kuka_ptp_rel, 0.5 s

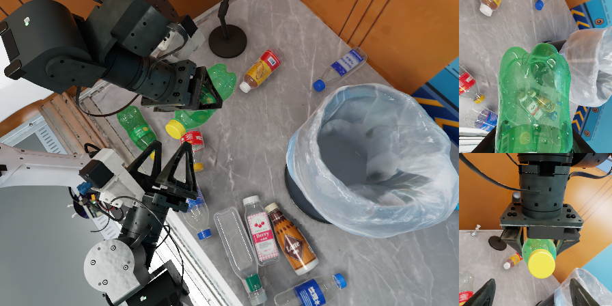R joints 86 101 67 39 52 -42, 165 172 300, 82 56 5, 41 -66 62, 75. L joints -12 67 83 -70 15 -53, 260 208 289, 51 -37 -78, 42 -68 59, 58. Camera 148 -1 747, 18 23 -96, 77 -63 0

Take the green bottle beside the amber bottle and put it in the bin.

R: PTP_REL {A1 -0.74, A2 1.15, A3 1.28, A4 -1.17, A5 -1.17, A6 0.22}
R: GRIP(74.3)
L: PTP_REL {A1 0.00, A2 0.00, A3 -0.17, A4 0.09, A5 0.08, A6 0.11}
L: GRIP(52.1)
